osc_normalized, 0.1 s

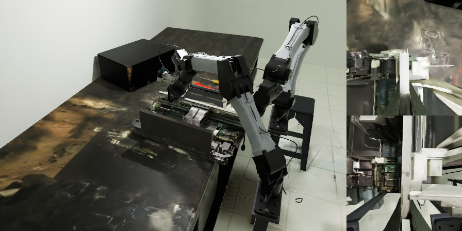R 133 -53 88, 46 -2 -89, -10 -99 -3, 14. L 472 -103 87, 49 -11 -87, -15 -99 4, 14. Camera 57 946 736, 30 -78 -55, -93 -36 0

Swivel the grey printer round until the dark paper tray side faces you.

[0.000, 0.000, 0.000, 0.000, 0.000, 0.000, 1.00, 0.000, 0.000, 0.000, 0.007, -0.001, 0.003, 1.00]
